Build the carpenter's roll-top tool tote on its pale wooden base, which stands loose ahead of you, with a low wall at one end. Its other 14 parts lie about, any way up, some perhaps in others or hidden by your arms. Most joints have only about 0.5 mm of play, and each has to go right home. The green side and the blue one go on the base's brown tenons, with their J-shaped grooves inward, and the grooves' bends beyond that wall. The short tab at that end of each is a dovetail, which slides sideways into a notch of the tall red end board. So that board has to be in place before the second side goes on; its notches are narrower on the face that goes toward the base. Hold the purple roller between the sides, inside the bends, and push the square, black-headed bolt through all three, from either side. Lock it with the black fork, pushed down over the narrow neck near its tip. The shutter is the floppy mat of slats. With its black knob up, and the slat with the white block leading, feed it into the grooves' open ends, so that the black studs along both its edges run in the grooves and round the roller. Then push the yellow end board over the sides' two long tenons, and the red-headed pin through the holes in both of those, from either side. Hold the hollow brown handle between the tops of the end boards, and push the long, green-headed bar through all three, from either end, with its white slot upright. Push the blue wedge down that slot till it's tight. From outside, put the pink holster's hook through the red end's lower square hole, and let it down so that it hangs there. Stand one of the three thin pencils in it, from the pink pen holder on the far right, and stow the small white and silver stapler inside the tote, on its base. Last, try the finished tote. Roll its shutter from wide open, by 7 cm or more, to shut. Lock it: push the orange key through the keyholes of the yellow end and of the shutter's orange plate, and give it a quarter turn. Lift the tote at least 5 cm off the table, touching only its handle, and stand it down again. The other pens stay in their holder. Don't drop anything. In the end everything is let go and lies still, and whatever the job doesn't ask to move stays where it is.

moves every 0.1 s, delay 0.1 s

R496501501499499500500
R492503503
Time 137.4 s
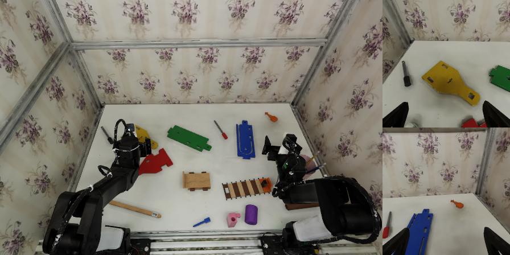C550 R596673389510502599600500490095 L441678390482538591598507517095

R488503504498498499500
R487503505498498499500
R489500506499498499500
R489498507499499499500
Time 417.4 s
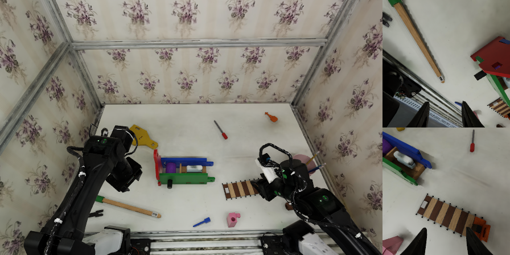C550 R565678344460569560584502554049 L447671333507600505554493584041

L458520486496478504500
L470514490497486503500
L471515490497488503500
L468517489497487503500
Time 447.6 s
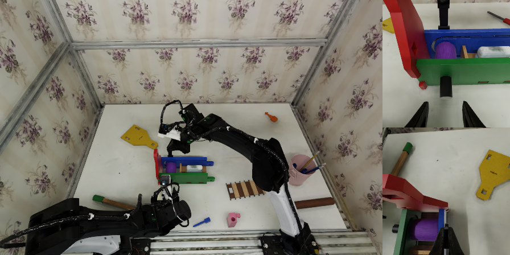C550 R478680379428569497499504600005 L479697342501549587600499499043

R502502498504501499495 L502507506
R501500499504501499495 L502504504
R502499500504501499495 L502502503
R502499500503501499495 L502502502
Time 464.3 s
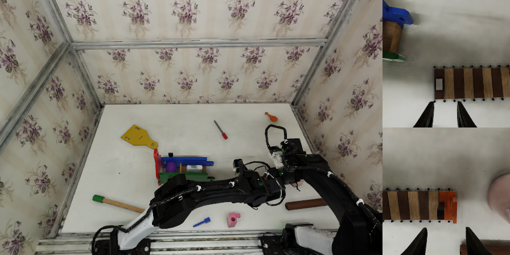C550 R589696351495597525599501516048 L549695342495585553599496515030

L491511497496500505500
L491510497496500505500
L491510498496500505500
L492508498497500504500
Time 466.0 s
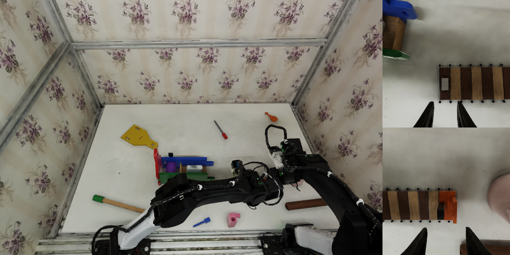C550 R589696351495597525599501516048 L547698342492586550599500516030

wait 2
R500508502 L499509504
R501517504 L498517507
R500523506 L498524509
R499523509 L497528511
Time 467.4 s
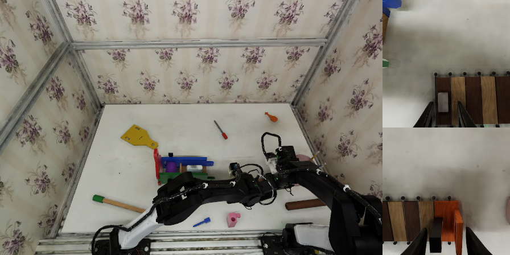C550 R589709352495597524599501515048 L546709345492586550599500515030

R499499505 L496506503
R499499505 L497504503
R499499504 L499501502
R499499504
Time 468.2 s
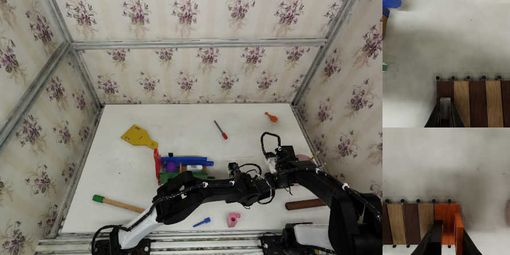C550 R589709353496597525599501515033 L545711346492586550599500516012

R500498502501500500488 L500500498499500500489
R500498502501500500488
R500498502
R500498502
R500493502 L500494499
R500487502 L500488499
R500482501 L500483499
R500480501 L500477498
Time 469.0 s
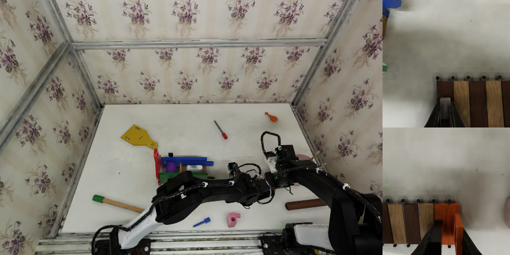C550 R589707353496597525599501516033 L545711347492586550599500516012

R500485500 L500478498
R500490500 L499481498
R499493500 L498485498
R499495501 L498486498
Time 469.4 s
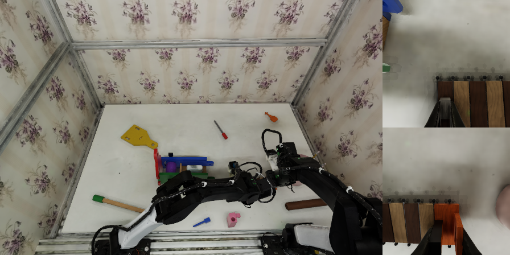C550 R589705353497597525599499515033 L546709347492586550599500516012

R499495501 L498486498
R499495501 L498486498
R499495501 L498487499
R499496502 L498489499
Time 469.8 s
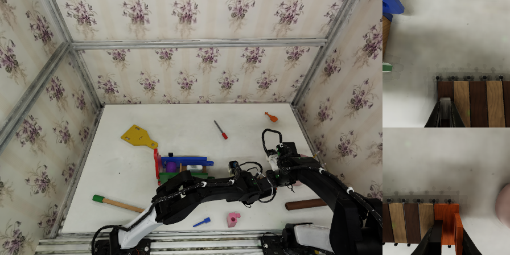C550 R589704353496597524599500515033 L546707346492586550599500515012

R500498502 L499492499
R500500503 L500495500
R501500503 L501498500
R501500503
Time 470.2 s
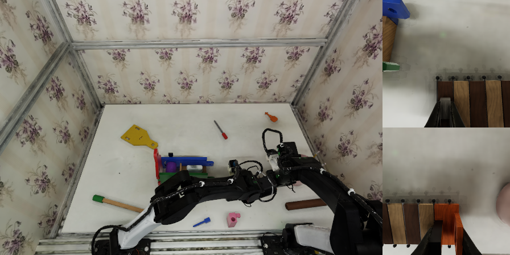C550 R589703352496597524599501515033 L545705346492586550599500515012

R501500503
R501500503
R501500503
R500500503
R500500503
R500500503
R499492504 L499492502
R497484505501501500490 L497484504501501500490
R492477509501503500490 L491478511501503500490
R487474512500505500490 L486473516500505500490
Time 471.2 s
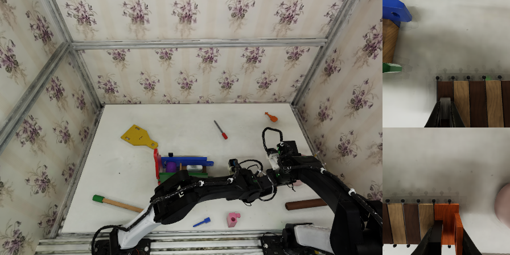C550 R588700354496597526599500516033 L544703348492586551599500516012

R483478513499507501490 L481476521499507500490
R480485513498509501490 L478484523498509501490
R479492511496510501490 L478494524498510501490
R481496509496511499490 L480499523498511501490
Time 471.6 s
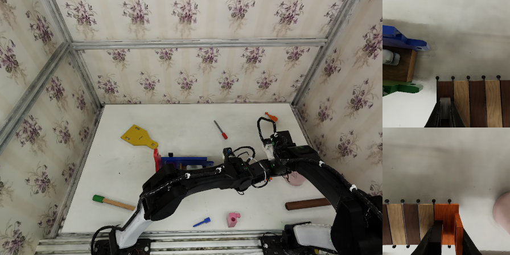C550 R581693360495596529599502513033 L538694355493585553599500513012

R489499505496509498490 L489502517498509500490
R492500504497509498490 L492503515498509500490
R494501502496508498490 L493503513499508499490
R492501503497507498490 L491505512499507499490
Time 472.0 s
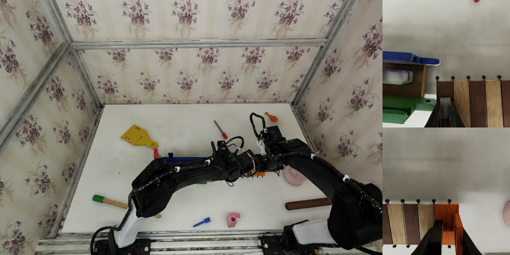C550 R575692363495596528600503507033 L532693361495585552600502507012

R493501503497506498490 L493503511499506499490
R496502502497506497490 L496502508499506499490
R497502501497505497490 L496503506499505499490
R497503499497505497490 L496505504499505499490
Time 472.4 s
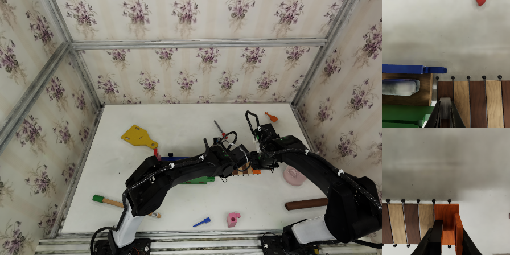C550 R571691366496596527600504504033 L527693365496586551600502504012

R497503499498505497490 L496504503499505498490
R498503499498505497490 L497504504500504498490
R498502500498504496490 L497503504500504498490
R501502500498504496490 L500504503500504499490
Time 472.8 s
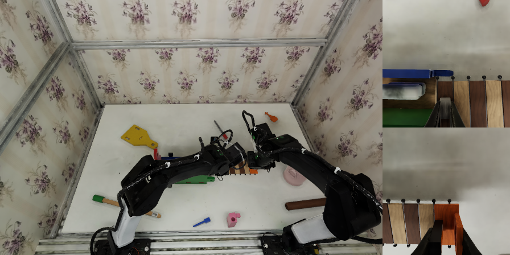C550 R569691366496596527600504502033 L525693366497586551600502502012

R503502499498503497490 L502504502500503499490
R505503498498503497490 L504504500499503499490
R506503497497503497490 L504504500499503499490
R506503497497503497490 L504504500499503499490
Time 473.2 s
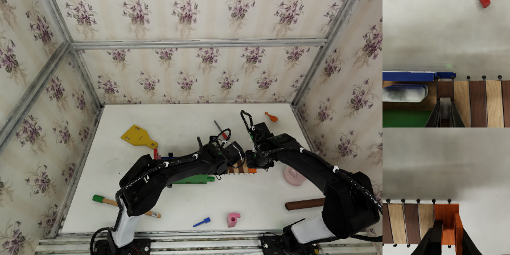C550 R568691366496596527600504502033 L524692366497586551600502502012

R505503497498503497490 L504504500500503499490
R504502498498502497490 L504504499
R504502498498502498490 L503504499
R503502499
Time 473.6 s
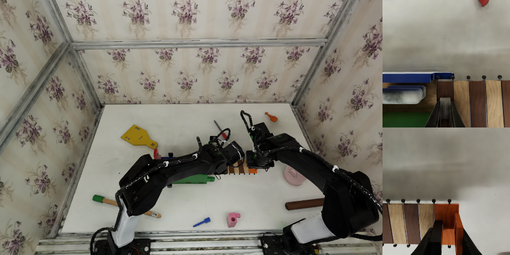C550 R569692366498596527600502500033 L525693366499586551600501501012

R502502498
R501501498
R501501498
hold
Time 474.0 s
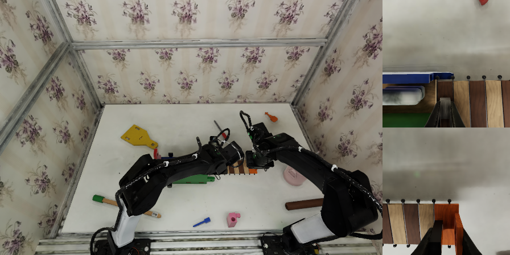C550 R569692366499597526600501500033 L525694366500586550600500500012

hold
R500501499 L499499499
R499501498500501500490 L498498498500501500490
R497501498 L497498498
R495501497 L495497497
R495501498 L495496498
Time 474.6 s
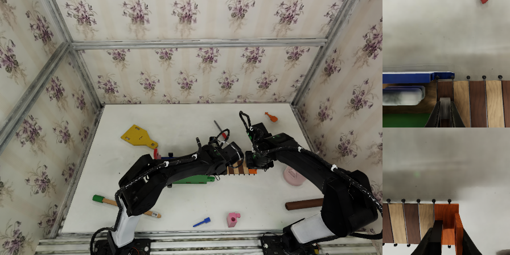C550 R568692365499597526600501500033 L524694366500587550600501499012

R495501499 L495496499
R495501501 L495497500
R495501501 L495497501
R496500502 L496497501
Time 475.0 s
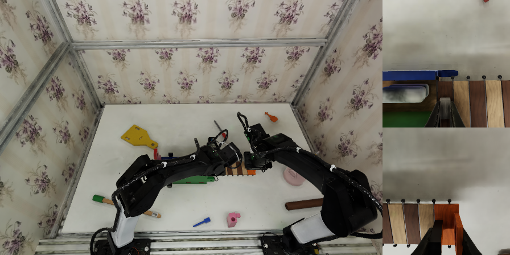C550 R566692365499597525600501499033 L523694365500587550600501499012

R498499503 L498496502
R499499503 L499496502
R499499503 L499496501
R499499502 L499496501
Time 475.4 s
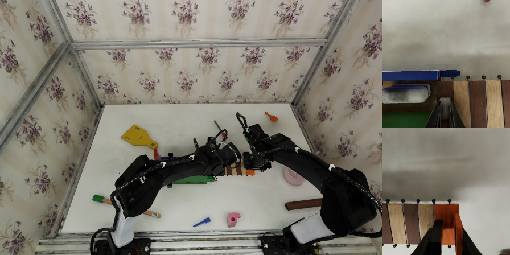C550 R566692365500597525600501499033 L522694365500586550600501499012

R499499502 L499497501
R500499502 L499498501
R500499502
hold
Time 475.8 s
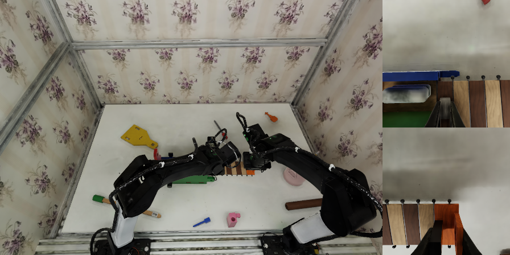C550 R566692365500597525600501499033 L522693366500586551600500498012

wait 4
L500501499500500500514
L500501499500500500514
L500501499500500500512
R499501497
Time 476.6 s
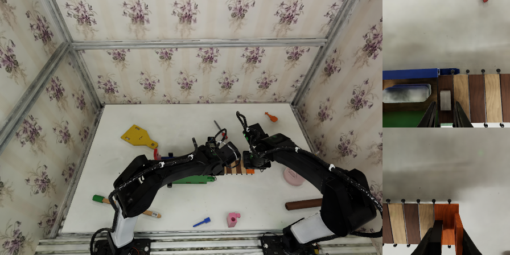C550 R566692366500596527600500498033 L522694365501587550600501497025

R499502495 L500499502
R499502495 L500499502
R499502495 L500499502
R499502495 L500499502
R500501495 L501496499
R499502496 L501493497
R499501496 L501490495
R500501496 L501487494
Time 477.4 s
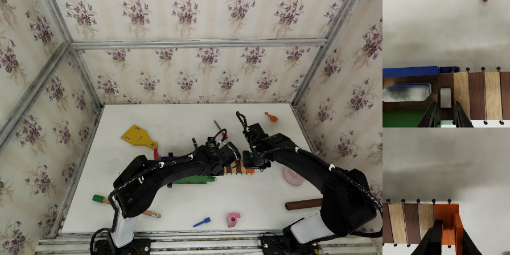C550 R566692366500596528600500498033 L522693364501587549600501497025

R500501496 L501485494
R500501496 L500484495
R499501497 L501483496
R497500498 L502482497
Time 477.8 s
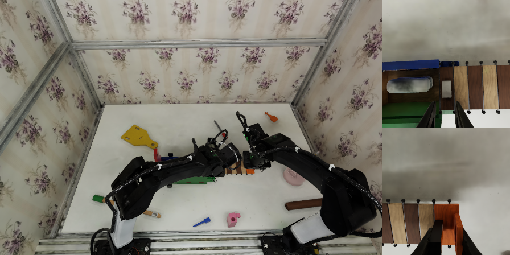C550 R566692366500596527600500498033 L521691362500587549600501497025

R496500498 L502481496
R495501498 L502480495
R495502498 L498478493501500500500
R494502498498500499490 L494476491500500499500
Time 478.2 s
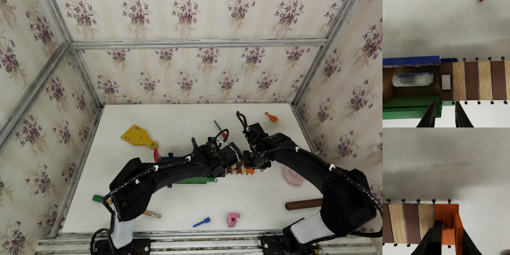C550 R566691366500596527600500498033 L522687360501587549600501497025

R493501498 L481475490499501499500
R492501499 L470476489497502498500
R494501499 L467483489496503499500
R493501499 L462491489494504500500
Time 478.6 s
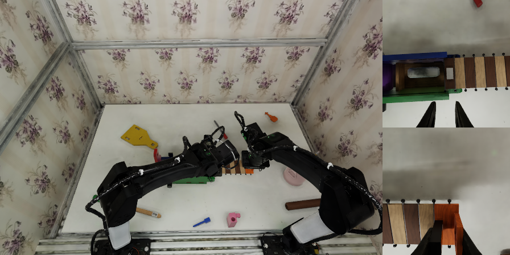C550 R565692366500597526600500498033 L516679357504587549600498496025

R492501499 L461498491494506500500
R490501499 L460501489494507500500
R490501500 L460500489495509499500
R491501500 L462499491497510497500
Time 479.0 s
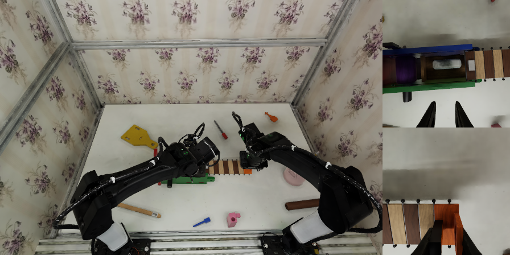C550 R563692365500597525600500499033 L502676354506589546600497494025

R492501500 L463500492498510496500
R491501500 L465501494500511495500
R490501500 L468501495502513495500
R490501501 L469502495503514495500
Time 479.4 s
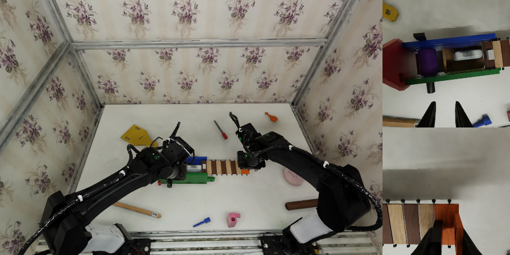C550 R560692365500597525600501499033 L484676350512589544599493488025

R488501501 L470502496505515495500
R487501501 L470502496507516495500
R487501501 L472502497509516495500
R486501501 L472501496512518496500
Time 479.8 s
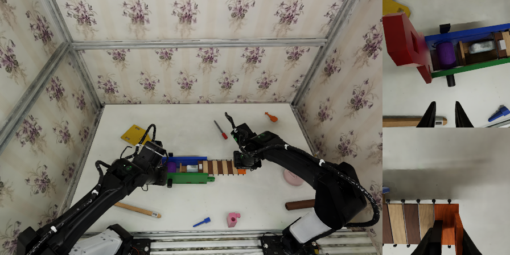C550 R556692365499597524600501500033 L471677347518587546598490481025

R485501501 L473501496516519497500
R487501500 L483499498514518498500
R485501500 L486498498515518500500
R484501500 L486496499517519501500
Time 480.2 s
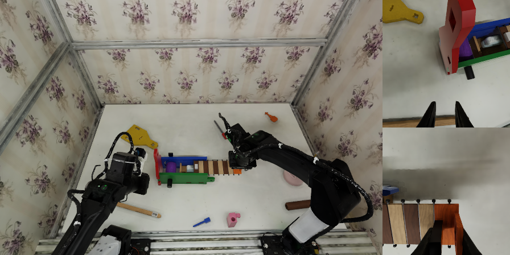C550 R551692365500597524600501499033 L458678343525578557595491470025

R480501501 L481498497516517502500
R479501501 L482496495516516503500
R478501501 L496492498512516502500
R479501501 L506496499507515501500
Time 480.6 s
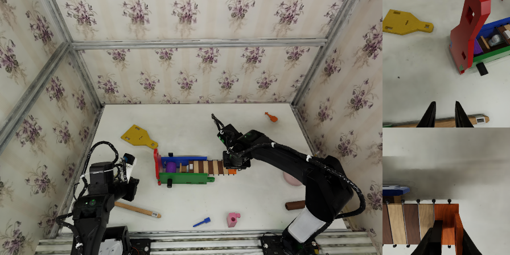C550 R546692365500597524600500500033 L449678342524571566594499467025

R479501501 L512498500503513499500
R478501500 L510499501501509498500
R478501500 L508499502501507498500
R477501500 L507499502501505498500
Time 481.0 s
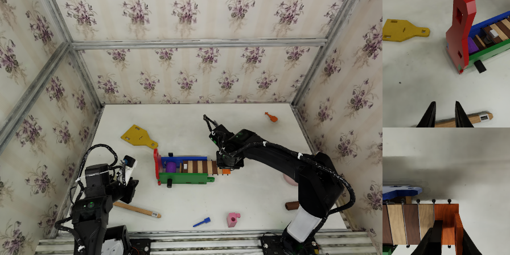C550 R538692365501597524600500500033 L450677341529569566591502458025

R479501501 L505499502501503498500
R481501501 L503499502
R484500501 L501498503
R489501500 L500498503
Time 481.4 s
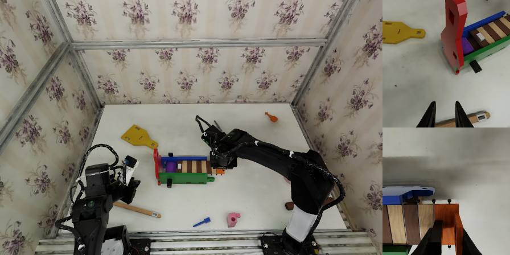C550 R533692365501597524600499499033 L451677341532569565589500455025

R490501500 L499498503
R489501500 L499498502
R486500501 L499498501
R484501501
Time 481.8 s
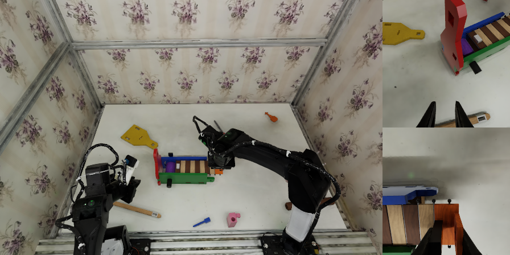C550 R531692365502597524600498499033 L451677342533568565589501455025

R486501501
R490500500
R493500500
R494500500
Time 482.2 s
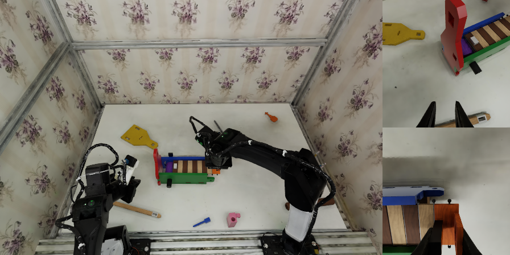C550 R529692366502597524600499499033 L451677342533568565589501455025

R494501500
R494501500
R495500501
R497500501
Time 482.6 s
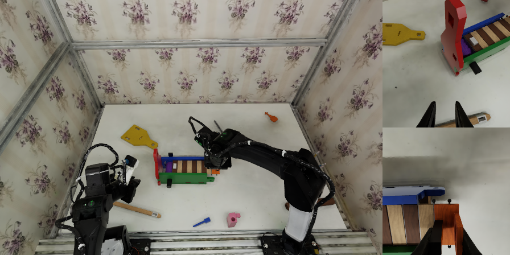C550 R529692365502597524600499498033 L451677342533568566589501455025

R498500502
R499500502
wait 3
R496500502500499500490
R492500502
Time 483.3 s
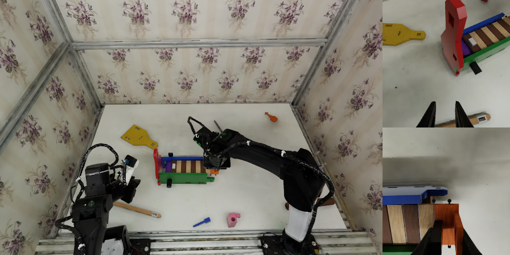C550 R528692365501597525600499498033 L451677342533568566589501455025

R492500501
R494500500
R496500499
R495500499
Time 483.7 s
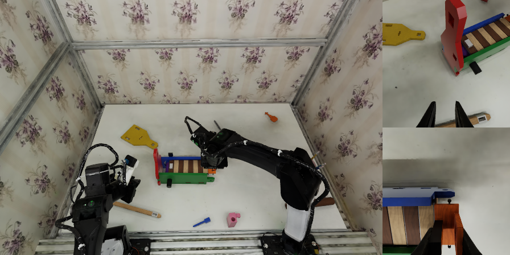C550 R524692366500597525600500500033 L451677342533568566589501455025

R493500498
R493500498
R494500498
R494500498
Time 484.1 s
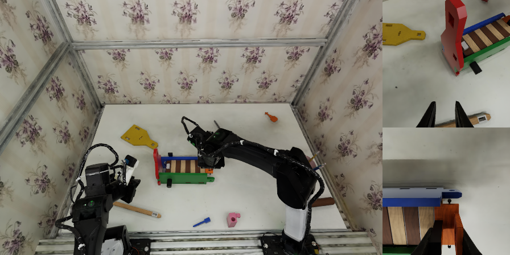C550 R521692366500597525600500500033 L451677342532568566589501455025

R495500498
R495500498
R495500498
R496500498
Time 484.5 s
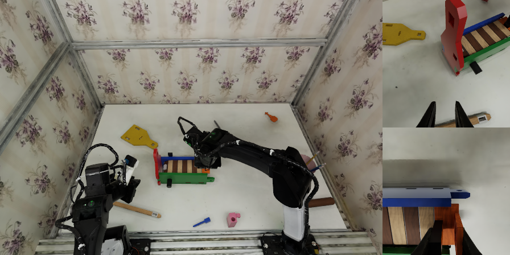C550 R518692366499597525600501500033 L451677342532568566589501455025

R496500498
R497500498
R496500498
R495500498
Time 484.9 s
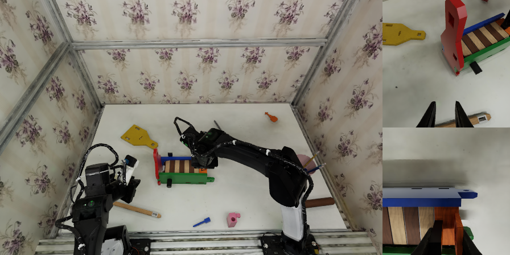C550 R515692366499597525600501500033 L451677342532568566589501455025

R492500498
R491500498
R490499498
R491499498
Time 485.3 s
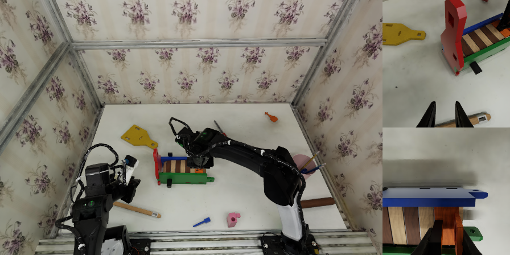C550 R510692366499597525600501500033 L451677342532568566589501455025

R491499498
R491499498
R490499498
R490499498
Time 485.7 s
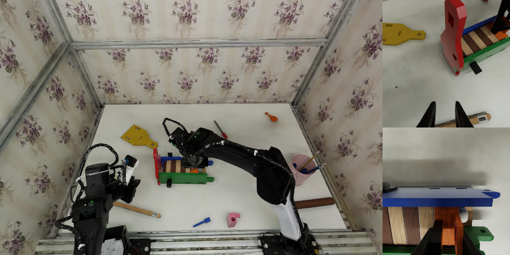C550 R505692366499597525600501500033 L451677342532568566589501455025

R490499498
R490499498
R490499498
R491499498
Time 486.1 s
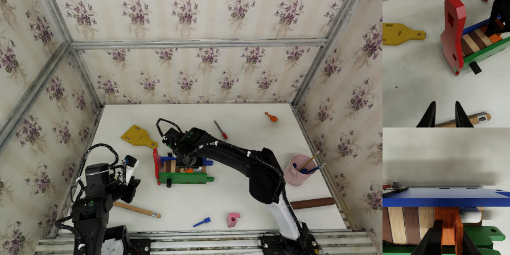C550 R500692366499597525600501500033 L451677342532568566589501455025

R492499498
R494499498
R495499498
R496499498
